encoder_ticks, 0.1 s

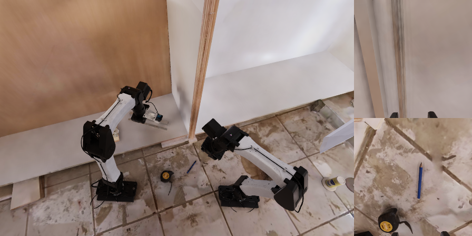R joints 45 68 61 -68 -5 78, 154 -133 174, 12 25 -96, -52 -81 -28, 37. L joints -18 101 91 -73 1 86, 330 199 166, 10 -4 -99, -96 25 -11, 27. Camera -184 4 992, 54 1 -84, 4 -100 1
2560,2820,2742,1276,1986,2933,37,1842,3198,3080,1212,2058,3030,27

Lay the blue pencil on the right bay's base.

2636,2887,2737,1300,2063,3037,35,1839,3185,3076,1215,2054,3027,28
